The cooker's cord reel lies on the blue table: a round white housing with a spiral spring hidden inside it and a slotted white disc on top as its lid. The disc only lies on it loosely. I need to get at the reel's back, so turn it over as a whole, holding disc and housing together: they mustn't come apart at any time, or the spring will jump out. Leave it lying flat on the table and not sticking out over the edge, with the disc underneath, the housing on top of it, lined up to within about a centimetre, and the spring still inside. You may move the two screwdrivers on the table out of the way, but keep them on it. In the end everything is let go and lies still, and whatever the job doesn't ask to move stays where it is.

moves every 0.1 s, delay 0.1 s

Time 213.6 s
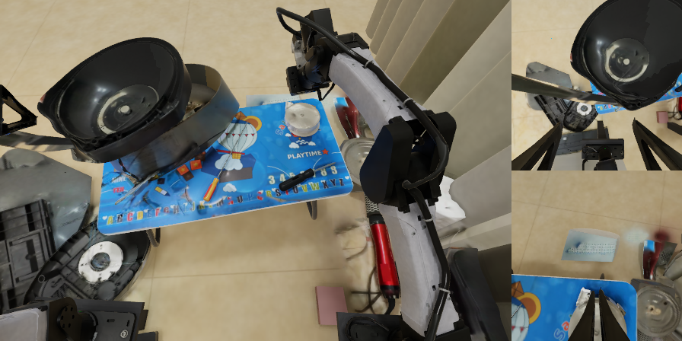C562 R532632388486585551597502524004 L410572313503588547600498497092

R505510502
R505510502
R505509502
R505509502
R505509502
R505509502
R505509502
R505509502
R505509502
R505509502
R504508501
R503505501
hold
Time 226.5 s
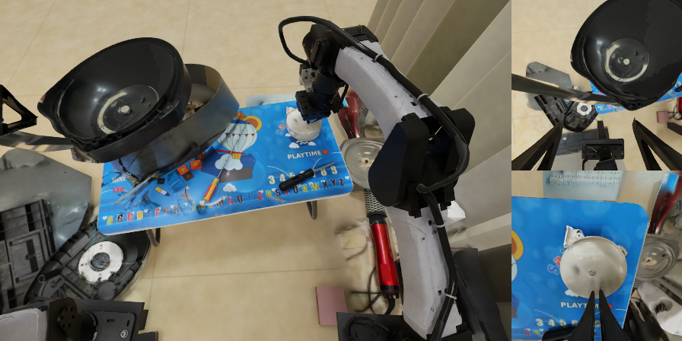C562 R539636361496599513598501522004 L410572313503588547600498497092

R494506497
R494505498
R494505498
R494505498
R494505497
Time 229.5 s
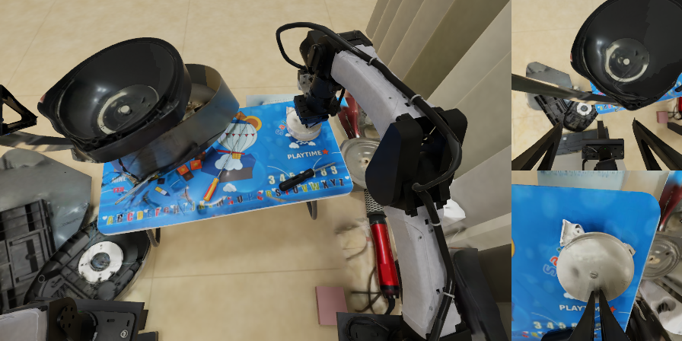C562 R539639360497599510598501521004 L410572313503588547600498497092

R499504498
R499504498
R499504498
R499504498
R499504498
R499504498
R499504498
R499504498
R499504498
R499504498
R499505497498500500500
R499506496
R500507495497499500500
R501507494497499499500
R501507493496500499500
R501507492496500499500
R501506494497499499500
R501506494497500499500
R501506493497500499500
R501507494497499499500
R501507493496499499500
R501506494497500499500
R500506495497500500500
R500506495497499500500
R501506494497499499500
R501506495497500499500
R501506494497500499500
R500506495
R500506495
R501506493496499499500
R501506493496499499500
R501506493496499499500
R501506494497499499500
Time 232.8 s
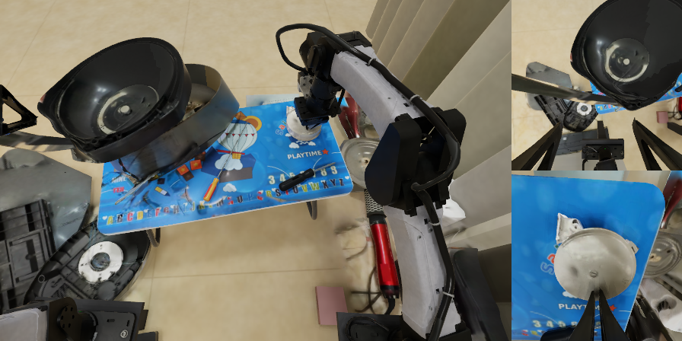C562 R539639358497600507598501521004 L410572313503588547600498497092

R501506494497499499500
R501506493496499499500
R501506492496499499500
R501506494497499499500
R500506495
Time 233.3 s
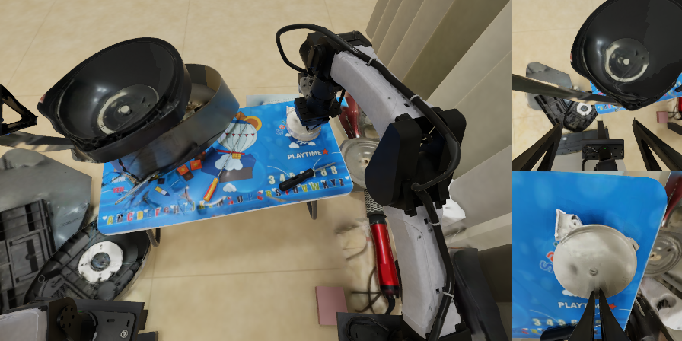C562 R539639358497600507598501521004 L410572313503588547600498497092

R501506494497499499500
R501506494497499499500
R501506494497499499500
R501506493497499499500
R501506493497499499500
R501506493496499499500
R501506493496499499500
R500506495
R500506496
R500506497
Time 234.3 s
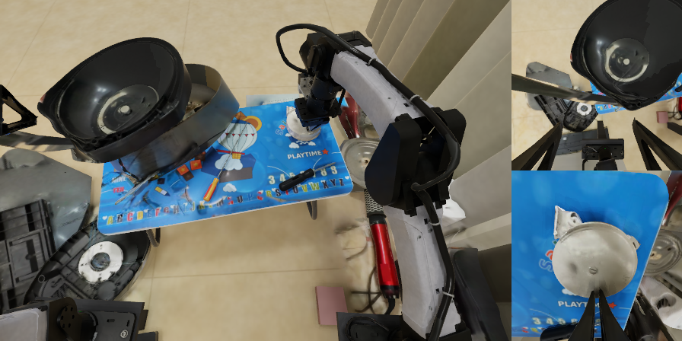C562 R539639357498600506598501521004 L410572313503588547600498497092

R500506497
R500506497
R500506497
R500506497
R500506497
R500506497
R500506497
R500506497
R499497498500499500500
R499488500502499501500
R499475500505500502500
R499462501507499502500
R500456499509500503510
R501451498512500503510
R502450496513500504520
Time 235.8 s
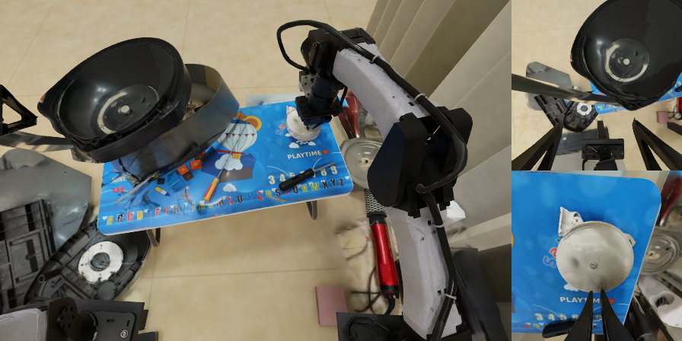C562 R539636357497600508598501521011 L410572313503588547600498497092

R503453493513500504515
R504460490512500503519
R505466488510500503512
R506470487509500502515
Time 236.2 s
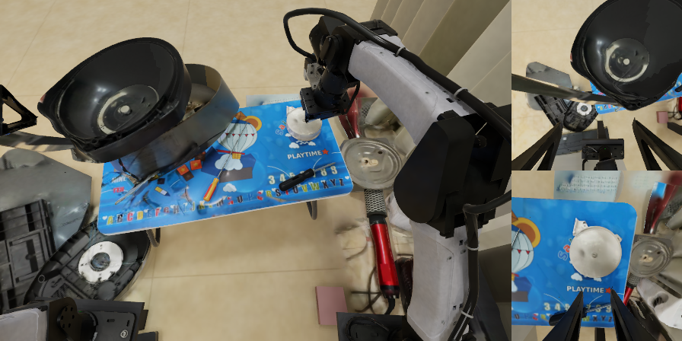C562 R540626355494598521598502521039 L410572313503588547600498497092

R507472486510500502510
R507474485510500502514
R508475484510500502510
R508475483510500502515
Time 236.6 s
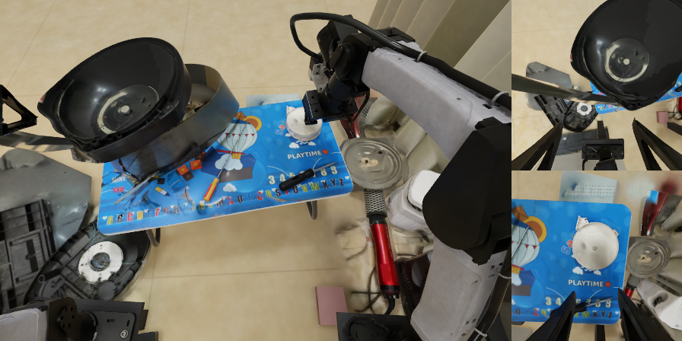C562 R541623352492596528598502522055 L410572313503588547600498497092

R508477482510500502511
R509477481510500503516
R509477481511500503511
R508480486508500502506
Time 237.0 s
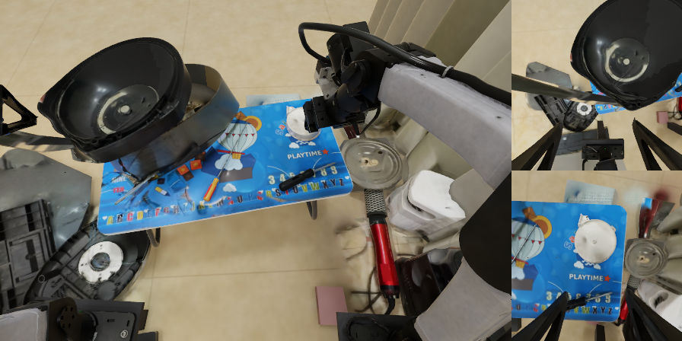C562 R542620346490592537598502522078 L410572313503588547600498497092

R508481487507500501513
R508483489508500501513
R508484487508500501506
R508483490507500501500
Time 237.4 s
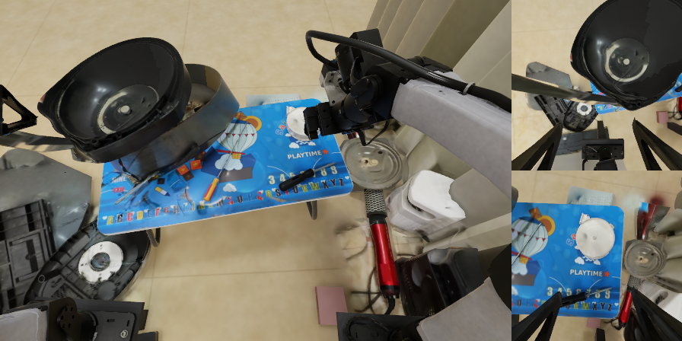C562 R543618342488590542598502522091 L410572313503588547600498497092

R506487494505500501500
R505493497503500500500
R505497497501500500500
R505498498
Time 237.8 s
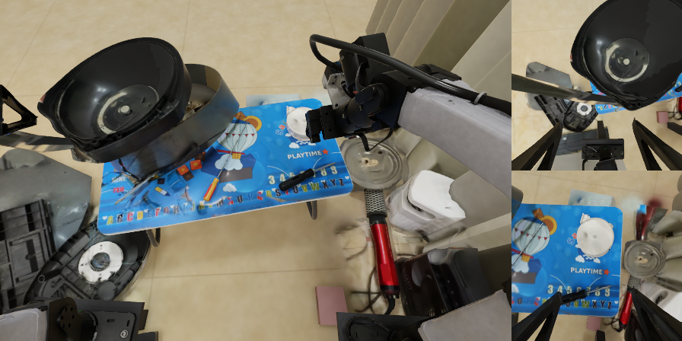C562 R543617341488589543598503522091 L410572313503588547600498497092

R504498498
R504498498
R505496498
R505496498
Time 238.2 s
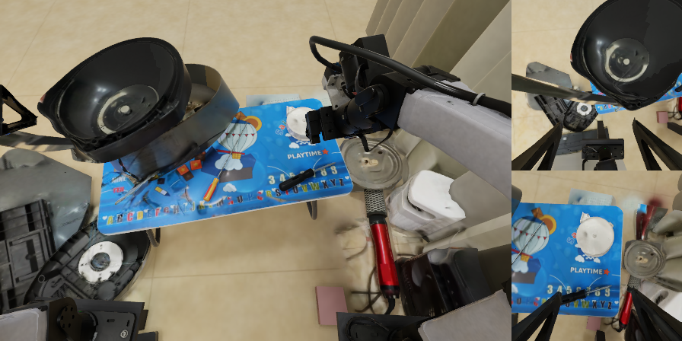C562 R543618341488590543598503522091 L410572313503588547600498497092

R504496498
R504496498
R504496499
R505495499
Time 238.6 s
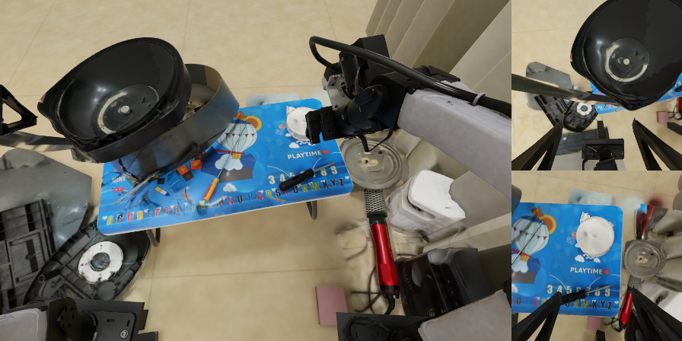C562 R543618341488590543598503522091 L410572313503588547600498497092

R505495499
R504496499
R504495499
R504495499
